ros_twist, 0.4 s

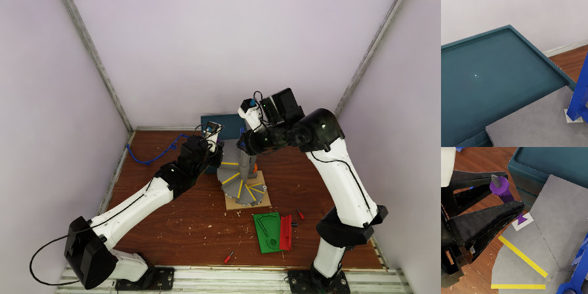R 309 -30 395, 45 50 -73, 57 -80 -20, 27. L 380 56 310, 87 -39 -31, -41 -91 -1, 34. Camera -110 35 874, 64 1 -77, 2 -100 0

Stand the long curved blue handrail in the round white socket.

right_twist: {linear: {x: -0.006, y: -0.028, z: 0.006}, angular: {x: 0.01, y: -0.01, z: 0.01}}
right_gripper: {position: 0.027}
left_twist: {linear: {x: -0.026, y: 0.009, z: 0.003}, angular: {x: 0.01, y: 0.01, z: -0.01}}
left_gripper: {position: 0.035}
